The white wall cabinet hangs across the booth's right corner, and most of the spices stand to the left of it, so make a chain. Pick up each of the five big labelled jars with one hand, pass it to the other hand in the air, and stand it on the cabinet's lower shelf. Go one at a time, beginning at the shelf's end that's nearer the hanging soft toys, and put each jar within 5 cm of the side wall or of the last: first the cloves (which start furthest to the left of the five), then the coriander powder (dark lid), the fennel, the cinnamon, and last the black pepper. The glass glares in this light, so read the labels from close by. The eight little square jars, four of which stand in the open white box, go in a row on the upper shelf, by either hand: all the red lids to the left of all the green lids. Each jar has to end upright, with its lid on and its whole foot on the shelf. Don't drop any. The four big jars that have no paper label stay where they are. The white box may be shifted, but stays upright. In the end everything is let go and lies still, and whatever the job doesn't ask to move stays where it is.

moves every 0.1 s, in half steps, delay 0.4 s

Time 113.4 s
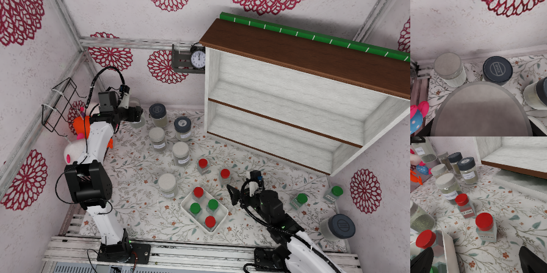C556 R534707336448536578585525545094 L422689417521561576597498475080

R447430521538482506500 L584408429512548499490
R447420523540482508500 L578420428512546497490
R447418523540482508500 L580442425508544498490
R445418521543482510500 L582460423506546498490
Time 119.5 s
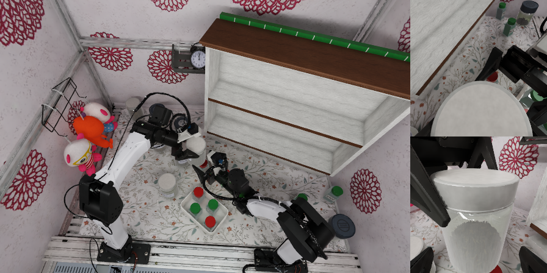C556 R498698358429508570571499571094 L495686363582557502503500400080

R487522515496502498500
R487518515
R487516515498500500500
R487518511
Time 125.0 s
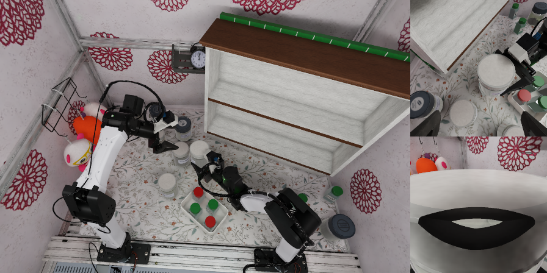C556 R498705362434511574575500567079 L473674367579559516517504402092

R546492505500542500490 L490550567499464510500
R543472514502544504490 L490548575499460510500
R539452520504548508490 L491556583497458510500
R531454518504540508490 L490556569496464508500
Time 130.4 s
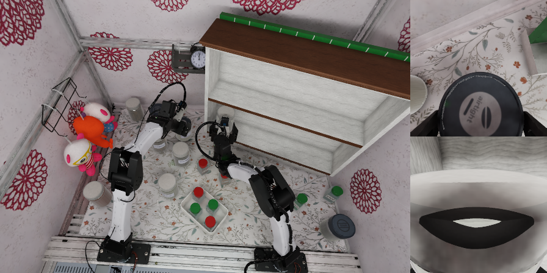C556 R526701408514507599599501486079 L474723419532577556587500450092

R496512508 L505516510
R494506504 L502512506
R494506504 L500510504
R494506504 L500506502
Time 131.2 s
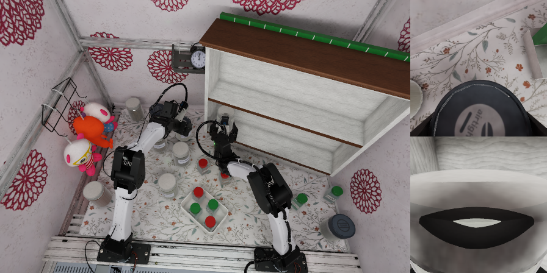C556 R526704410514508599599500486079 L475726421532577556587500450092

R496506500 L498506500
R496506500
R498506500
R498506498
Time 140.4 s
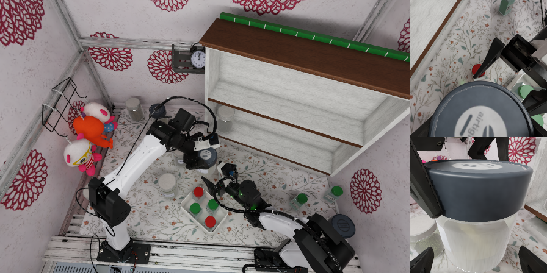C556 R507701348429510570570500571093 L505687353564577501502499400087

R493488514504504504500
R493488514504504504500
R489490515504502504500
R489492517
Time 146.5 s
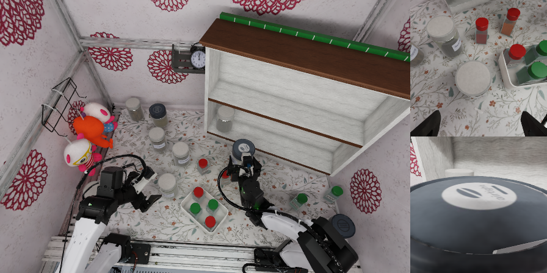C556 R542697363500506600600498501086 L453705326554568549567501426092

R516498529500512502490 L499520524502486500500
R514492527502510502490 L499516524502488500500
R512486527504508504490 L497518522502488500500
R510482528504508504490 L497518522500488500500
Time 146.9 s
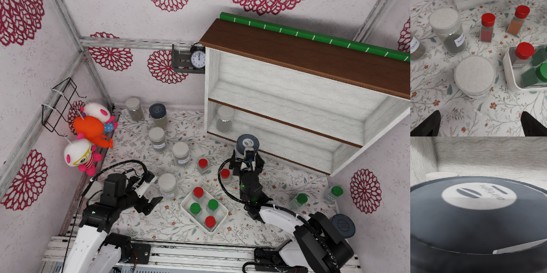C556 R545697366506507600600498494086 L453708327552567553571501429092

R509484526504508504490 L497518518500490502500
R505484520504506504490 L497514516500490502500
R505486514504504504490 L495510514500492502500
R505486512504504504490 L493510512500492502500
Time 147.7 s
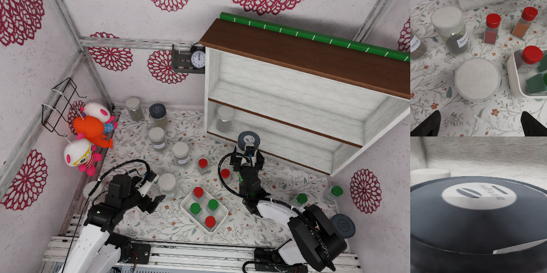C556 R546698370510508599599497490086 L455710329551565556573501432092

R502490506 L498502504
R502494502
hold
hold
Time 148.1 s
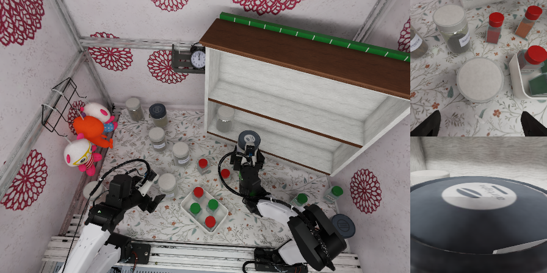C556 R547696371511507599599498489086 L454711331549566557575502434092

hold
hold
R499504518 L504506504
R500506534 L511512509
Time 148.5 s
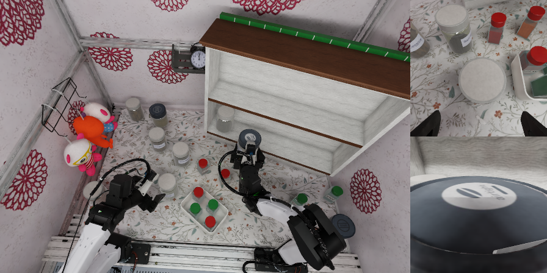C556 R547696371512506599599499488086 L454712331549566557575502434092

R503512560 L517520517
R504514576 L521524523498500500500
R500512578500492500490 L519520525
R496512574502490500490 L522518531
R494510566502490500490 L522516531506496498500
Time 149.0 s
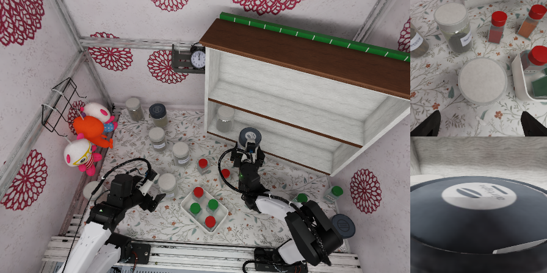C556 R549697378515507599599499485086 L456715332549567556575501433092

R491510561502490500490 L520514531506498498500
R491508551500490498490 L518508529506496498500
R490504531500490498490 L511498523508498498500
R489504525500492498490 L513498519508498498500
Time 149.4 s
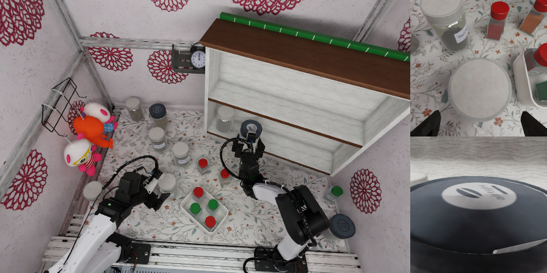C556 R551700390516507598599500484086 L459721335548570553574499433092

R491510523500492498490 L509502518506498498500
R491514525500492498490 L511506517
R493514520500494496490 L509506516
R493508518500494498490 L509504514
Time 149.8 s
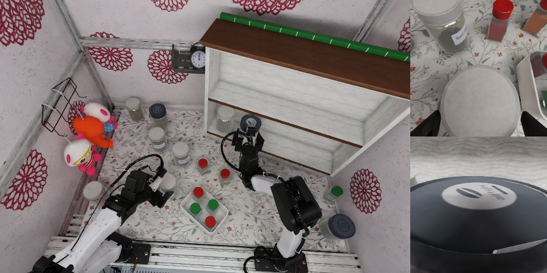C556 R551701396515507599599501485086 L461722338548569555575500434092

R491506513502494498490 L511504513
R493508510502494498490 L511504513
R492514506500494498490 L511506513
R492512504500494496490 L507502510
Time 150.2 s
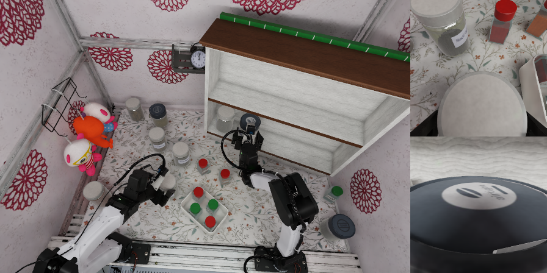C556 R551703399514508599599500486086 L462724339548568555575500434092

R492508502500494496490 L502498506
R492508502498494496490 L502496504
R492508502498494496490 L502496502
R492508502498494496490
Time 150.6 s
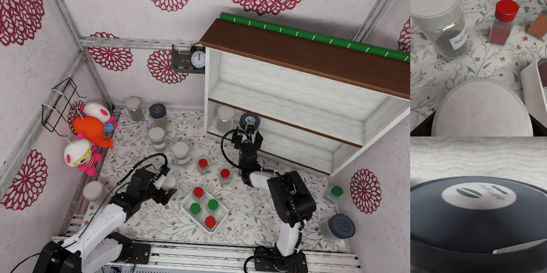C556 R551704400514506599599501486086 L463726341548568555575500434092

R492508502498494496490
R494508500498494496490
R494508500
R496508500
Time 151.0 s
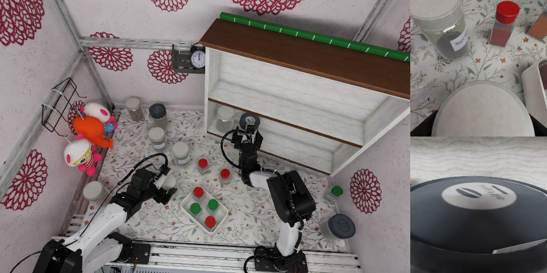C556 R551704400514506599599501486086 L463726341548568556575500434092

R498506498
R500506498
R500506498
R500506498
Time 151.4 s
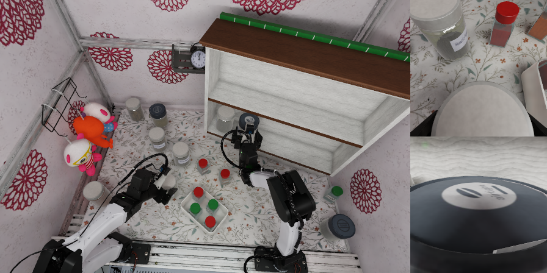C556 R551704400512506599599500488086 L464725341548568556575500434092

R502506498
R502506498
R502506498
R502506498
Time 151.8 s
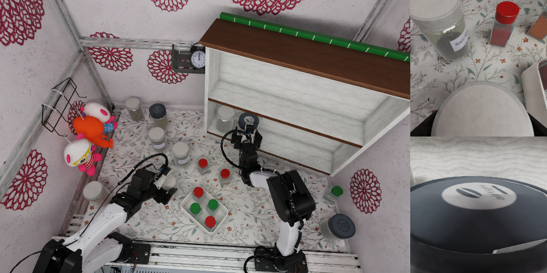C556 R550704400511506599599500489086 L464725341548568556575500434092

R502506498
R502506498498502500514 L500498500500500500473
R502506498498502500509 L500498500500500500473
R502506498498502500507 L500500500500500500486
R500506498 L500500500500500500487
R500506498 L500500500500500500487
R500506498 L500498500500500500487
R496512470496502498500 L500500500
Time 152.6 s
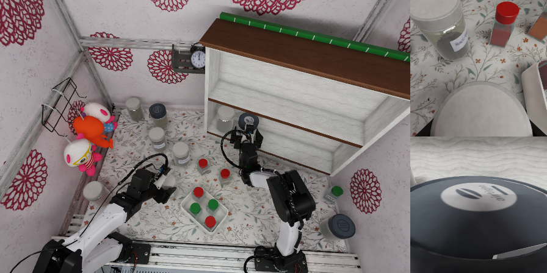C556 R550704400511506599599500489093 L464725341548568556575500434079

R493520442494502498500
R494510420 L502470506504500498490
R491500410 L505440510506500498490
R494488428 L505428512508500496490
R496474430506500504500 L507410514508502496490
R494468426508496506500 L506408508506502496490
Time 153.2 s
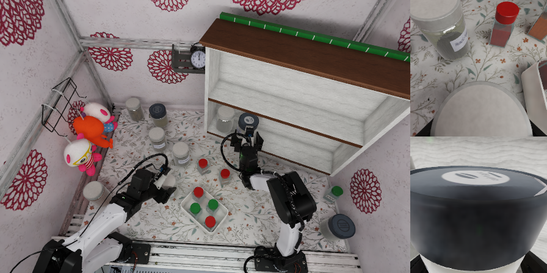C556 R550708394511509599599497489093 L464725341548568556575500434079

R492470428508494506500 L506422500
R484470427506484506500 L510424499498510498490
R476474425504476506500 L516424501496516498490
R470480422502470504500 L522422503496522498490
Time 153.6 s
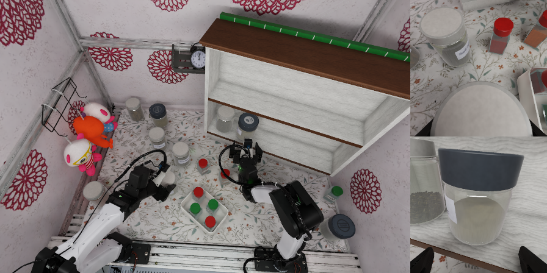C556 R548709381510512599599495491093 L464715342549566557575501434079

R461480420502460504500 L538422506498532500490
R459484418500456504500 L552428503498540500490
R464490430498460502500 L554440503498540500490
R460488428496456500500 L560444507500544500490
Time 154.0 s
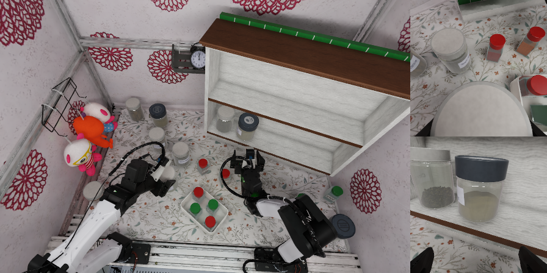C556 R546705367499509600600497502093 L466703343552566554572500431079

R458492424496452498500 L567446508502548500490
R464500436494460496500 L558456507502542498490
R460502432494456496500 L565460508504544498490
R454506428492452494500 L572464506502548498490
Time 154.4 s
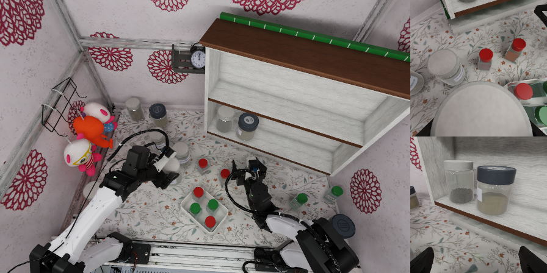C556 R543702357483507598598499518093 L472695346558568546563499422079

R441508421492446492500 L589464511502554496490
R430508424494442492500 L595466511504558496490
R419506446496446494500 L584472503504554494490
R422500464498454496500 L572476496502548494490
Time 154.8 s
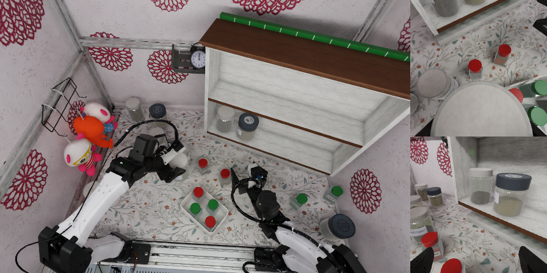C556 R539697345461505592592501539093 L482690350565569532545499411079

R429484476504462500500 L558480493502540494490
R439464485508468504500 L548482491500534494490
R450458493512476505500 L540486492500530494490
R458458498512482507500 L532488492500524494490
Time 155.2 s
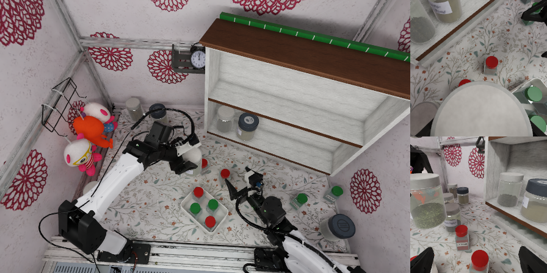C556 R529698338441508580581501559093 L494688353570569518524500403079

R464474500510486503500 L528490492500522494490
R470478500508490504500 L524488493500520494490
R474474501508490504500 L524488495500518494490
R474472501510492505500 L524488493498516494490
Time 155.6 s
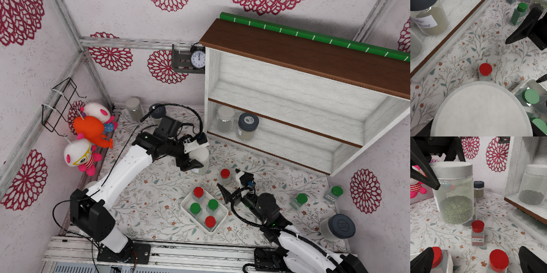C556 R522699338433510574574501567093 L499688353571569511514501401079

R474472503508492506500 L524490493498516494490
R476474501508492504500 L524490493498516494490
R482470501508494506500 L520488493498514494490
R486468501510494505500 L516488493498512492490
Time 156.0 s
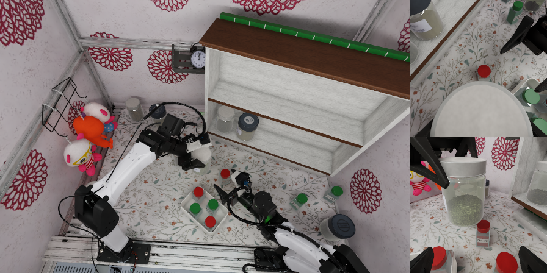C556 R519701338431511572572502569093 L501688354571570508510501400079

R486470499508494506500 L512486491498510492490
R488472499508494504500 L512486491498510492490
R488470499508496504500 L512488493498510492490
R488470499508496504500 L512488493498510492490
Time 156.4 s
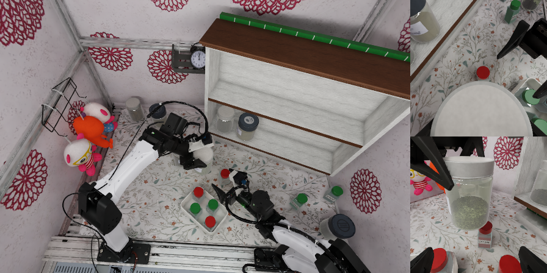C556 R518701338431511571572502569093 L502688354571570506508501400079

R490476499506496504500 L510488495498508494490
R496484498504498502500 L506492496498506496490
R498492498 L504496496
R500496498
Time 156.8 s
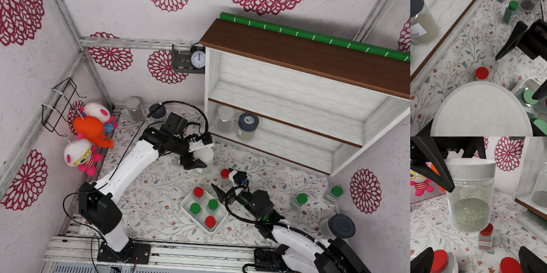C556 R517700339430509571571501570093 L503688353572569504506500400079

hold
hold
hold
hold
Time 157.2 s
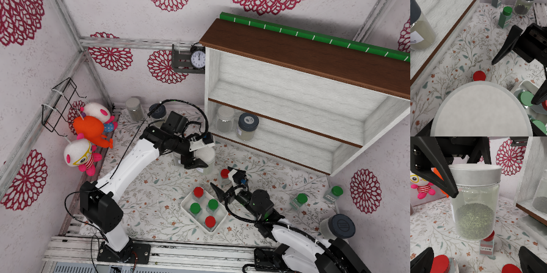C556 R517698338429507570570500571093 L504686353574568502503499400079

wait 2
R493502512500502500500
R483502523500504500500
R462502540
R453500547
R458494544504504502500
R468492540504506504500
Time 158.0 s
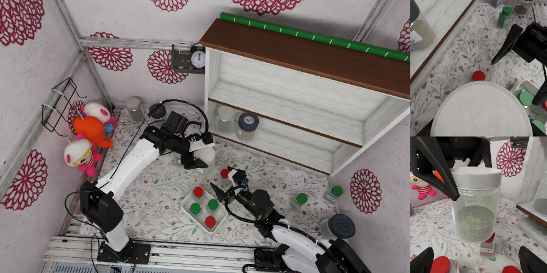C556 R515698339429507570570500572093 L504687353574568501503499400079

R476492535504506504500
R480496533504506504500
R484498529
R487500525
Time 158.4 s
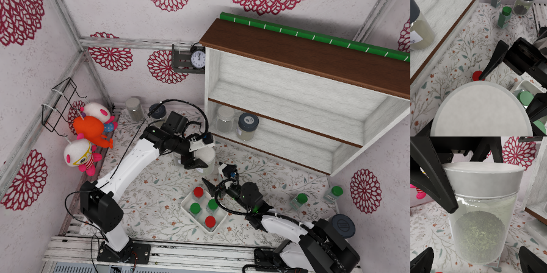C556 R507699346428508569569500572093 L504687353574568501503499400079

R493498516
R495500514500504502500
R493504514500502500500
R489506517
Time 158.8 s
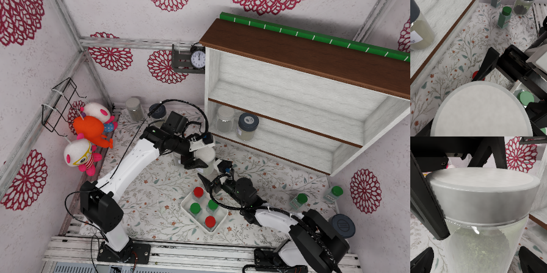C556 R504698349428507569570500572093 L504687353574568501503499400079

R487508517
R491510513
R497508510
R500508508
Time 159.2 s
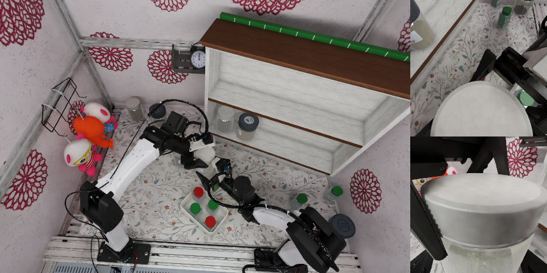C556 R502697351428507569570500572093 L504687353574568501503499400079

R500508508
R502508506
R502508506
R502506506
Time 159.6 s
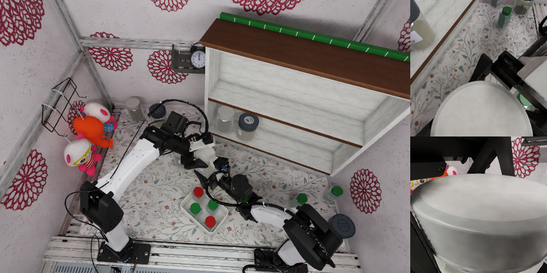C556 R501698351428507569569500572093 L504687353574568501503499400079

R502504504
R502502504
hold
hold
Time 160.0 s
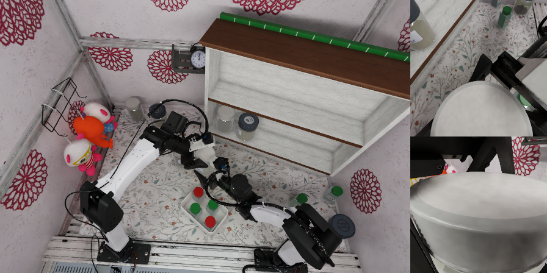C556 R501698352428507570570500572093 L504687353573568502503499400079

hold
hold
hold
R500502500500498500473
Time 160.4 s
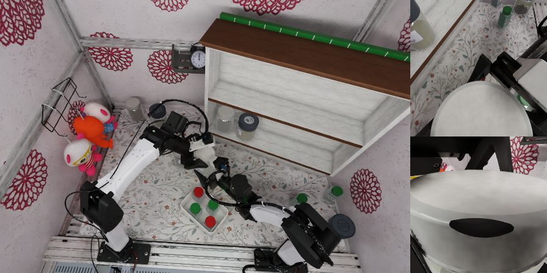C556 R501698352429507570570500571093 L504687353573568502503499400079

R500502500500498500473
R498500498500498500485
R498500496500496500487
R498500496500496500487
R498500496500496500487
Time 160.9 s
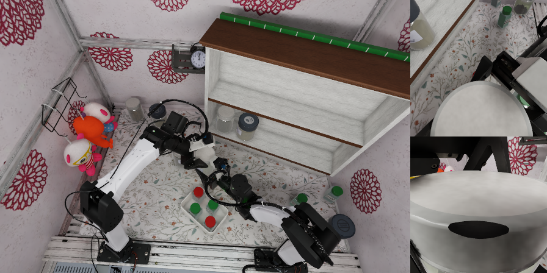C556 R501698353430507571571500571080 L504687353573568501503499400079

R496500494
R496500494
R496500494
R496500494
R496500494
R496500496
R498500496
R498500496
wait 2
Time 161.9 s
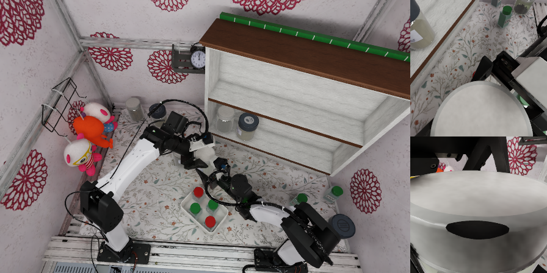C556 R501698353429507571571500571080 L504687353573568502503499400079

L500500500502502500514
L500500500502500500514
L500500500502500500511
R506498508500508500490 L498504496
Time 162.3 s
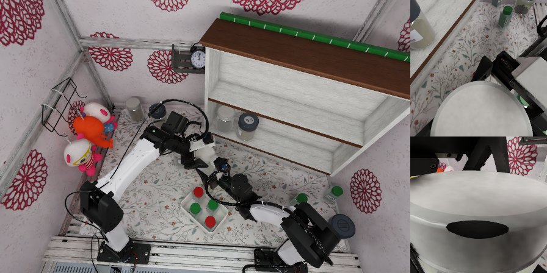C556 R501698353429507570570500571080 L504687353573568502503499400079

R508498508500508500490 L498504496
R508498508500508500490 L498504496
R506498506500508500490 L476486499500498500500
R506498506500506502490 L456468504500496500500
